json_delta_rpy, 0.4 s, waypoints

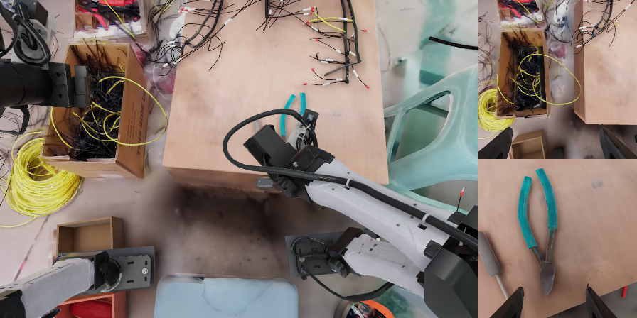R 252 -183 70, 50 -30 -81, -46 -89 5, 60. L 344 253 270, 53 -10 -84, -14 -99 3, 86. Camera 51 -15 731, 28 -5 -96, -7 -100 3

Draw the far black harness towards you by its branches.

{"right": {"position": {"x": 45.5, "y": -22.2, "z": 26.4}, "rotation": {"roll": 1.2, "pitch": 0.5, "yaw": 3.1}}, "left": {"position": {"x": 41.6, "y": -33.7, "z": -42.1}, "rotation": {"roll": -0.1, "pitch": 0.2, "yaw": -3.5}, "grip": 0.92}}
